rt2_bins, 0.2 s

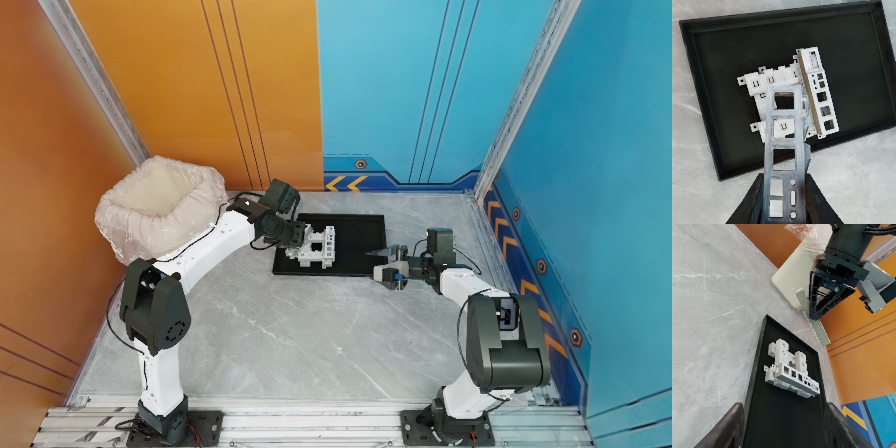R 341 -148 152, 26 92 -27, 71 1 71, 58. L 425 51 151, 40 -27 -88, -27 -95 17, 28. Camera -122 -57 871, 64 0 -77, 0 -100 0

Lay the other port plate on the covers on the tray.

0 128 121 126 128 133 122 90 133 126 120 134 117 138 205
